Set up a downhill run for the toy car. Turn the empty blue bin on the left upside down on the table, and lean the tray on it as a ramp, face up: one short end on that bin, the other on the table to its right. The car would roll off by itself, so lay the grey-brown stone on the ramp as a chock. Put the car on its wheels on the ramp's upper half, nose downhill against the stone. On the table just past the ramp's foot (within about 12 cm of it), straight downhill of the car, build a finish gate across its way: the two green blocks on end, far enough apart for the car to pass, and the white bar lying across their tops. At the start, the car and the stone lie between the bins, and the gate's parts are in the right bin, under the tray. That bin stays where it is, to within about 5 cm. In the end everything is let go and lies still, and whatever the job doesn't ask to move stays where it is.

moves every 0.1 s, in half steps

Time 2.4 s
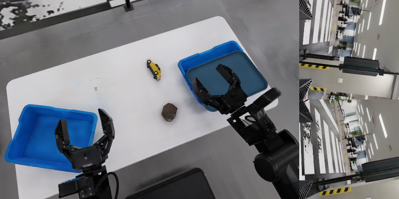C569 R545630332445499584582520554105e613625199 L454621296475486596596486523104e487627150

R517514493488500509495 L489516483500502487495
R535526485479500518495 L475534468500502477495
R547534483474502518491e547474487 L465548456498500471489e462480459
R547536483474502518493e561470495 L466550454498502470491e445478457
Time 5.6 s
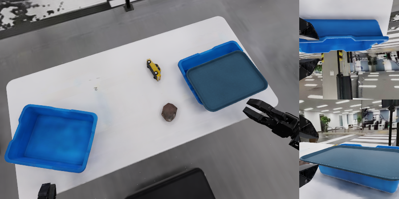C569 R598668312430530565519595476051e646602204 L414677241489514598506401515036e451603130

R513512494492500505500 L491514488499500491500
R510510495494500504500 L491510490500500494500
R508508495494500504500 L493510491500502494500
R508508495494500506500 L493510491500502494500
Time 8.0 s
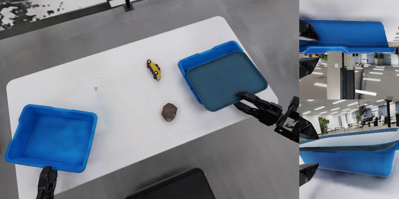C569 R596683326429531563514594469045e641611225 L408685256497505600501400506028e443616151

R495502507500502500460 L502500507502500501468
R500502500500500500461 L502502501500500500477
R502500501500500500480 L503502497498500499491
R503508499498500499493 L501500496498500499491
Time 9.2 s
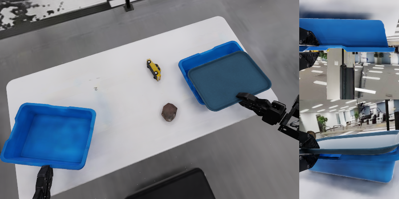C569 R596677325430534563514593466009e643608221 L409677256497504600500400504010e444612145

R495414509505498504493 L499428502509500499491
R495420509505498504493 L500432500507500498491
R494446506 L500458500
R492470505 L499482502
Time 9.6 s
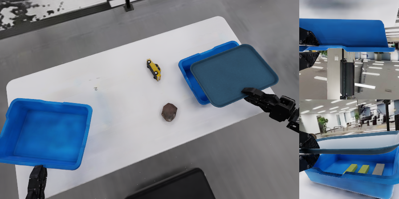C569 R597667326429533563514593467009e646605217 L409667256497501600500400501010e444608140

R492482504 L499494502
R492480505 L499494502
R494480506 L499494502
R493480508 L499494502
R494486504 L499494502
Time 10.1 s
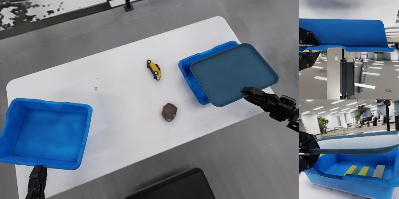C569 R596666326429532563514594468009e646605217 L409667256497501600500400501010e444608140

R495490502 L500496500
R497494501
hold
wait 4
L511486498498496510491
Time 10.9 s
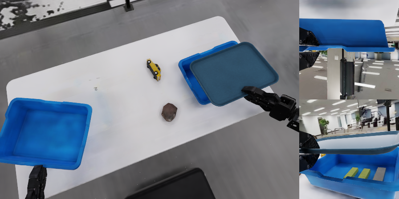C569 R596665326429531563513594469009e646605217 L409666256496500600501400500010e445608139

L524472494497490520491
L535460491498486523491
L538456490498484525491
L539454491497484526491
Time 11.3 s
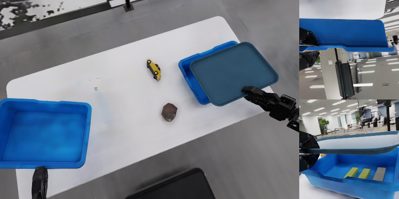C569 R596665326429531563513594469009e646605217 L415659254485501599519402504010e455606130

L539456491498484525491
L535458491498486523491
L534464493497488520491
L520480497496494524491
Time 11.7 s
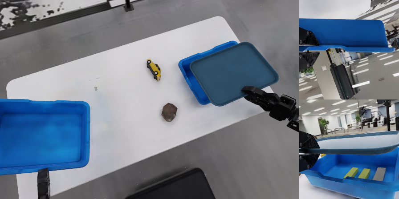C569 R596665326429531563513594469009e646605217 L421651253476500597536407509010e466605125

L509494499494498530491
L500500500488498545491
L500504500485498558491
L499502502482500574491
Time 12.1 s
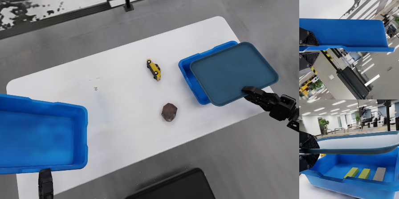C569 R596665326429531563513594469009e646605217 L422651253476500597568429517010e469606125

L497504501478500586491
R476500491 L497502501478498592491
R451500482499500504493 L496502499477498594491
R434502476498500506493 L496502499480498584491
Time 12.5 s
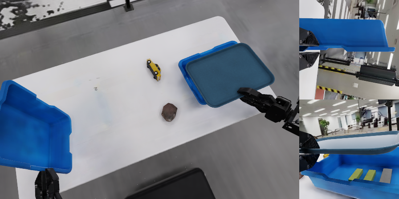C569 R590665324428530563512594468009e644607214 L422651253477501597597491523010e471609128

R430502475498500506493 L490500498483498577491
R440500476 L492498499487498561491
R440502476498500506493 L490496498487496559491
R436502477496500505493 L492496499485498565491e492498499
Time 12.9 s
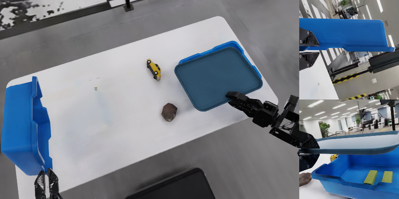C569 R577665320427528563508594467009e640610209 L422651253476501597589540521010e472611129

R439502476 L492494499489498555491e484494496
R440500478499498504493 L494496498489498547491
R434502476498500506493 L498498499489500547491
R440502478498500506493 L496494499492498540491
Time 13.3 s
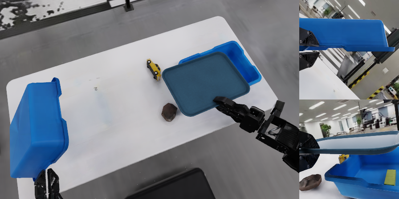C569 R565665315426527562506594465009e635614204 L422652253476501597568571516010e471610128

R439498480498500506493 L494492500496498528491
R435500479498500506493 L498494499496498524491e488490493
R436500477 L496494501497498520491e482488491
R438500478499500504493 L504514499496502518491
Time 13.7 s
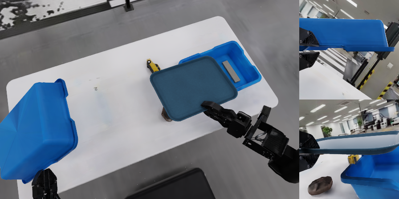C569 R553665311425525561503593464009e630617200 L421651253475501597555583513010e470609128

R433498478498500506493 L505534498494502517491
R441498481498498506493 L501534496495500513491
R443500482498500506493 L499542497493500519491
R435500479 L499558496489500526491
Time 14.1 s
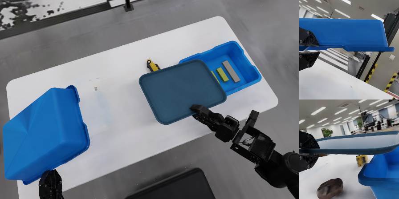C569 R541665307425524561500593463009e624619198 L422660252476504597543590507010e469611129

R445500480499498504493e490506498 L501546496491500518491
R449496484500498506493e498504506 L501544496493500519491
R441500481499500504493 L501558496491502526491e486512516
R450500480 L501544498494500517491e487508512
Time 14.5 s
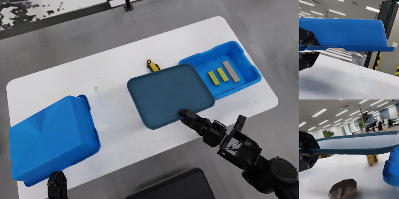C569 R530665303424522561497593462009e621621197 L422671250476507597528596500010e468613132

R455500484499500504493e494506506 L503544499494502517491
R450504486499500504493e494506511 L503558497491502526491
R454500481 L501544496492500516491
R459502485499498504493 L503538499495500515491
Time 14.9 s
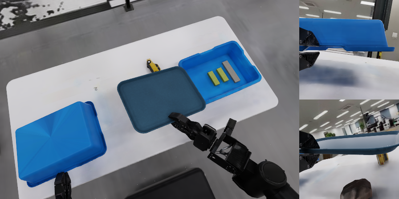C569 R522665300423521560495592462009e619622198 L423681250476510597515599493010e467615135

R452508485 L501548496492502523491
R442508479499500504493e487510512 L503548497493500514491
R445508480498500506493e493510519 L502534501497500508491
R448512479 L501526503499500504491
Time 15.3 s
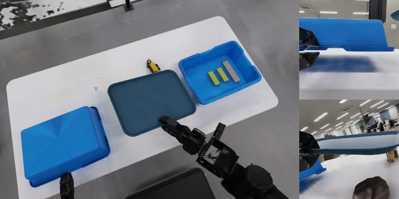C569 R512667296422519560492592461009e616624199 L423690249476513596505599488010e467618138

R450514480499498504493 L501528503496500499491
R455512484 L500522506489500494514
R458514487e493510521 L498514510482500491509
R460512488499500502493e499510527 L498506510478500490522
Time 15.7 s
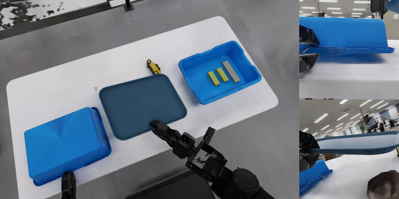C569 R504669294422518560490591460009e612626200 L423695250476525594511597477019e466618138

R459512483 L500504506478500490517e485482482
R461514484499498504493 L500500506478502490517e483480481
R464514487 L502498505476502489510
R468512488e494508523 L502496505478500490511
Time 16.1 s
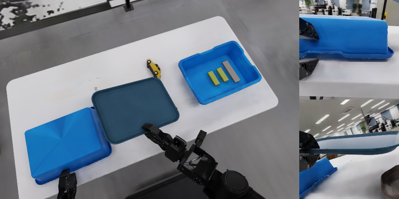C569 R497672291422517560488591460009e609628203 L422696251479543588519590460038e464614135

R470510489499500502493e499508527 L501494504477500492508
R470510489 L507488488485502495506
R471512487 L512480472494502498500
R472512490499500502493 L520480463496498501500
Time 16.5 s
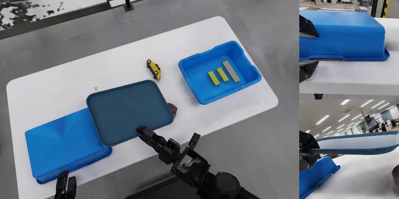C569 R492674289421516560487590459009e607629206 L424693248481552583521585452045e465611131

R472512490e491508524 L522472470497496501500
R476508491e498506529 L530456477497490503513
R478506490 L531444479494486506513
R486504493 L532450488496490505510
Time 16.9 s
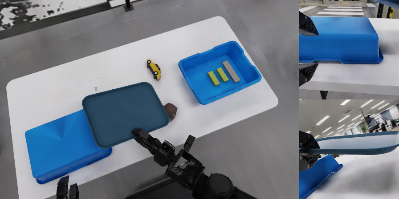C569 R488676287421516560487590459009e606630210 L429684244474555580522584450055e474606124

R489506496499500502493 L527454491496490505515e524470475
R488504498e501504522 L526456488494490504512e517470476
R487504495e504504525 L532458493497492503509
R489502496 L524468492499492504500
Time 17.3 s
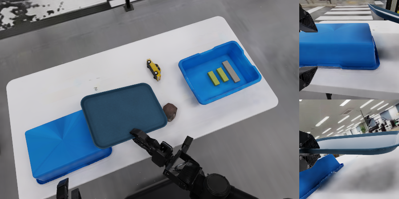C569 R486676287421515560486590459009e605631212 L433676242466556576523583449067e478601120

R491502495 L517480495e495484490
R494504498 L512484496498496499507e481482489
R492502497e502502518 L514484497497498501507
R492502497e503502520 L516486497499498502506
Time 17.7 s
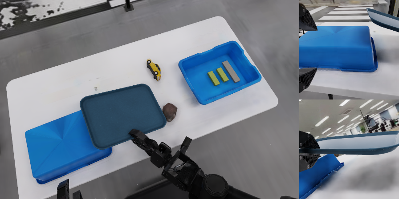C569 R485677287421515560485590458009e605631214 L435672241464557574523582448073e478598119

R491500497 L510490495
R492502497 L510490495497496501500e489490494
R494502498 L508488495e485490495
R492502497 L515488499
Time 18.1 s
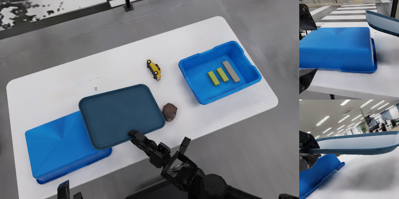C569 R484677286421515560486590458009e605631215 L436669240462557572524582448075e478597118

R494500498e501500515 L508496496
Re503500514
hold
hold
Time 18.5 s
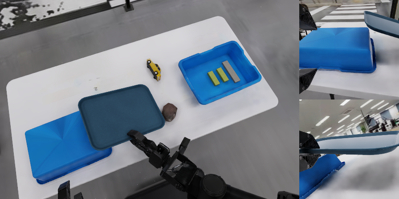C569 R484677286421515560486590458009e605631217 L437669240462557572524582448075e478596117

hold
hold
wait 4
R491518497
R482534491500502500493
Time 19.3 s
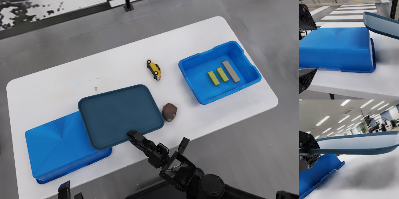C569 R483679286422515560486590459009e603632217 L437669240462557573524582448075e478596117

R475540487
R477536487499502502493
R482530491
R490518492e489502519
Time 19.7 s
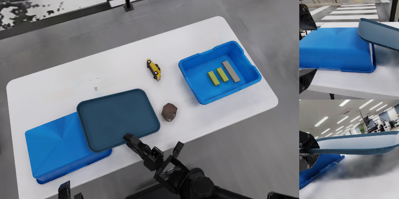C569 R479686284422514561484590459009e597633217 L437669240462557573524582448075e478596117

R493514495e496502524
R492514497501500498493
R493518495
R495512496
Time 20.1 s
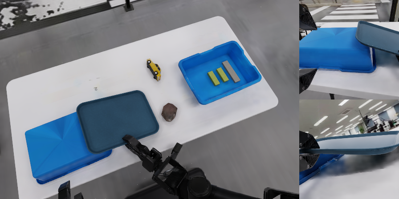C569 R478689283423515562485590459009e595633220 L437669240462557573524582448075e478596117

R498512499
R498512499e494500521
R496514499e495500526
R499514497
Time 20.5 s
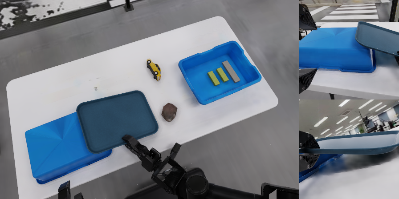C569 R477690284423514562484590460009e594633223 L437669240462557573524582448075e478596117

R501510496498500499527
R504510495498500499527
R503508497498500499522
R501504496500500500508
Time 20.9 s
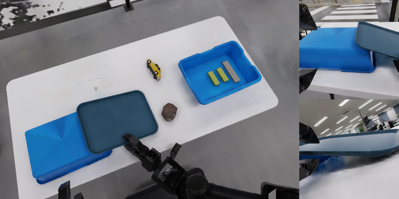C569 R477691284423514562484590459033e594633223 L437669240462557573524582448075e478596117

R501504496
R501504498
hold
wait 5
R518496485
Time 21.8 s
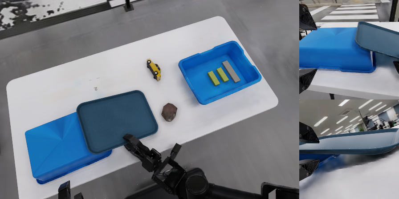C569 R478691283423514562484590459033e595633223 L437669240462557573524582448075e478596117

R536492470
R551492463499500496500
R553486464498498495500
R556466480497494486500
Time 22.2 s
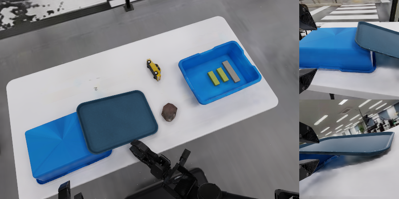C569 R487689276422518560488590458033e606631219 L437669240462557573524582448075e478596117

R559450496496492475500
R551440516495490473500
R545444523494488470500
R540460536494490468509
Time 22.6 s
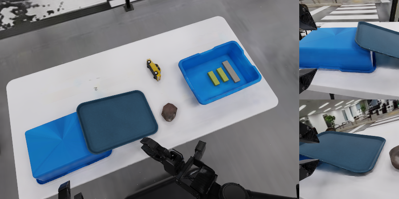C569 R498680278424539552512587453034e621625223 L437669240462557573524582448075e478596117

R534474540494490468509
R531486543496488469514
R530492547497488467509
R528496546495488466513
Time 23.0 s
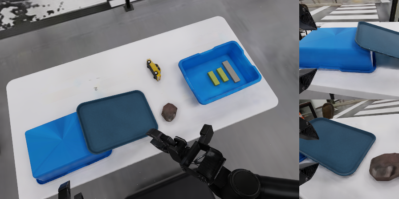C569 R504680285432560543538578451048e625622233 L437669240462557573524582448075e478596117

R527494548497488467509
R527494548497488467513
R528496546497488467509
R528496546494486468513
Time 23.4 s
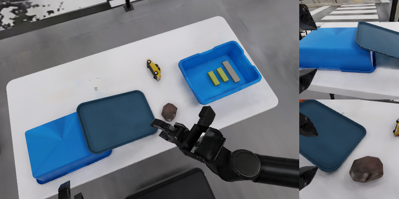C569 R510681292446577533560563452062e624620245 L437669240462557573524582448075e478596117

R528498546494486468509
R530496551497488467512
R529498549495488466509
R528498546495488466513
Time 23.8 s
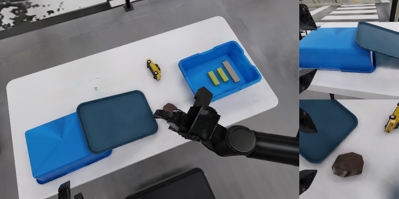C569 R517681300464590524578543456075e620617256 L437669240462557573524582448075e478596117

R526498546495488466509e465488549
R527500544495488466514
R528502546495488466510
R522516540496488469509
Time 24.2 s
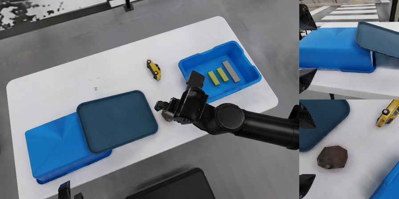C569 R522683308485597517590521462089e612614266 L437669240462557573524582448075e478596117

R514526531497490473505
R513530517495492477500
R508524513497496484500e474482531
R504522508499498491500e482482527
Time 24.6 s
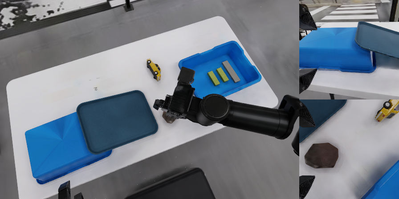C569 R524688311497599514594507466092e605612272 L437669240462557573524582448075e478596117

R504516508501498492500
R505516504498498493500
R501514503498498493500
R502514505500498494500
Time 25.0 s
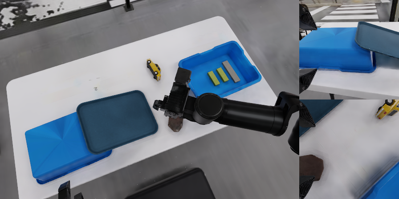C569 R524691312502599513595502468092e603611274 L437669240462557573524582448075e478596117

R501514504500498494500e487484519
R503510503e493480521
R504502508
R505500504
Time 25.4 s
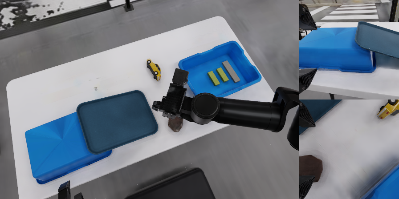C569 R524693312504599513595500469092e601609276 L437669240462557573524582448075e478596117

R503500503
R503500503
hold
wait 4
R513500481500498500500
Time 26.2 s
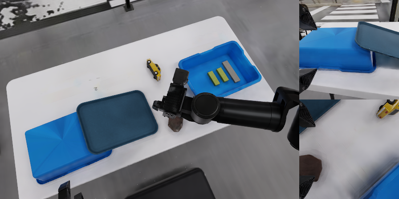C569 R525693312504599514595500469092e602609276 L437669240462557573524582448075e478596117

R525500460500494500500
R532504446498492499500
R531506443498494499500
R521518465500496500496
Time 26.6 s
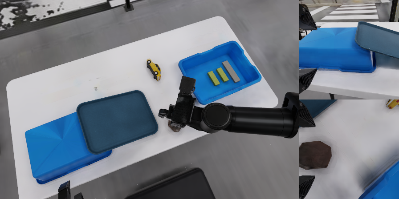C569 R531694303504599514596500472092e609609273 L437669240462557573524582448075e478596117

R511532481e508494503
R508538496500498500493e495494509
R507538505501500498495
R503524503499500497460
